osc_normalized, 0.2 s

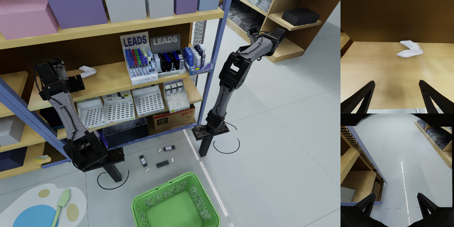R 275 -592 637, 84 0 -54, -1 -100 -1, 92. L 272 355 644, 85 0 -53, 1 -100 2, 92. Camera -455 80 1191, 59 -18 -79, -29 -96 0

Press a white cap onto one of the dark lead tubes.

[-0.058, 0.026, -0.030, -0.030, 0.023, 0.038, -1.00, -0.042, -0.022, 0.004, 0.015, -0.004, 0.013, -1.00]
